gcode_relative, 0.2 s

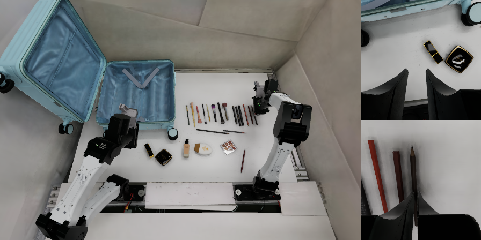R 430 -385 17, 41 3 -91, 5 -100 -1, 6. L 198 248 189, 66 -11 -74, -18 -98 -1, 28. Camera -168 40 965, 51 0 -86, -1 -100 0

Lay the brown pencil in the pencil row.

T1 G91 G1 X-0.1 Y0.0 Z0.1 A0.0 B0.0 C0.0 S0.0
T2 G91 G1 X0.0 Y0.0 Z0.0 A0.0 B0.0 C0.0 S28.2
